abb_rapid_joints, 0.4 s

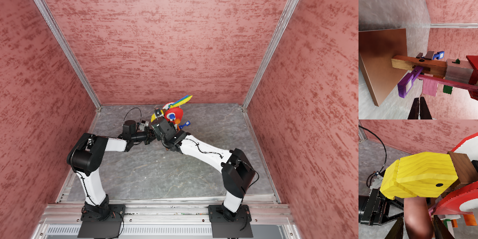R joints 50 99 80 -17 27 11, 372 31 234, 81 26 -53, 39 -91 14, 34. L joints -14 111 51 34 49 -70, 403 64 109, 36 -88 -30, 12 -28 95, 0. Camera -124 -60 889, 64 0 -77, 0 -100 0
T_ROB_R: MoveAbsJ [50.2,99.5,80.4,-17.4,26.6,10.5], vmax, fine, tool0;
T_ROB_R: g_MoveTo 34.0;
T_ROB_L: MoveAbsJ [-13.9,111.2,50.7,33.8,49.2,-69.5], vmax, fine, tool0;
T_ROB_L: g_MoveTo 0.0;

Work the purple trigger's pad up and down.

T_ROB_R: MoveAbsJ [50.2,99.5,80.3,-17.3,26.5,10.5], vmax, fine, tool0;
T_ROB_R: g_MoveTo 0.0;
T_ROB_L: MoveAbsJ [-15.6,116.1,53.0,36.7,47.8,-70.8], vmax, fine, tool0;
